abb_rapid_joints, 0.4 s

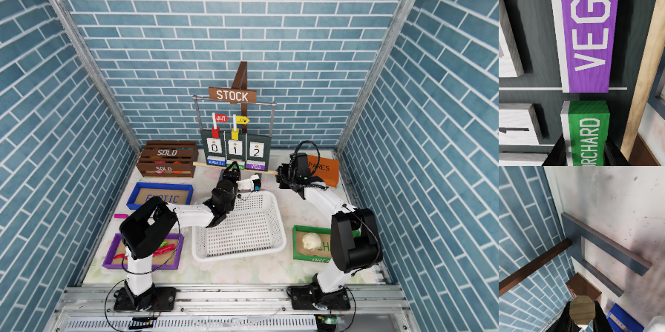R joints 11 94 63 -9 -10 104, 448 -184 164, 70 33 -63, -69 10 -71, 18. L joints -45 113 61 52 -37 90, 443 0 213, 99 -14 0, 0 0 -100, 33. Camera -126 -51 893, 64 -1 -76, -1 -100 1
T_ROB_R: MoveAbsJ [11.2,93.8,63.3,-9.5,-10.4,103.8], vmax, fine, tool0;
T_ROB_R: g_MoveTo 18.3;
T_ROB_L: MoveAbsJ [-45.0,112.9,60.5,52.0,-37.4,90.0], vmax, fine, tool0;
T_ROB_L: g_MoveTo 33.5;

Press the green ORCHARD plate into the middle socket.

T_ROB_R: MoveAbsJ [11.1,94.1,63.3,-9.4,-10.2,103.6], vmax, fine, tool0;
T_ROB_R: g_MoveTo 0.0;
T_ROB_L: MoveAbsJ [-44.1,114.3,62.2,51.9,-36.4,90.0], vmax, fine, tool0;
T_ROB_L: g_MoveTo 0.0;
